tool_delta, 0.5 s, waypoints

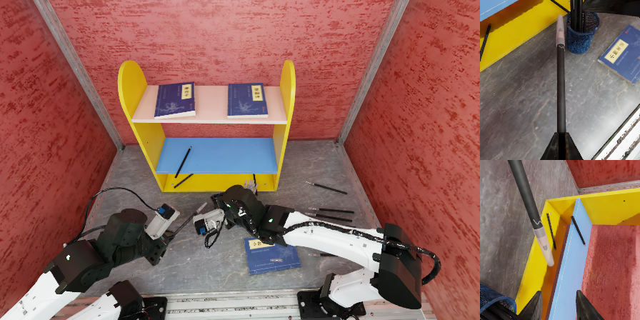R -79 621 375, -62 49 61, -24 -86 45, 31. L -203 640 272, 44 72 54, 77 1 -64, 7. Camera 855, 0 75 66, 100 0 0

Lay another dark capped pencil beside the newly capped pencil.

R440458466494477565501 L440525641549498451493
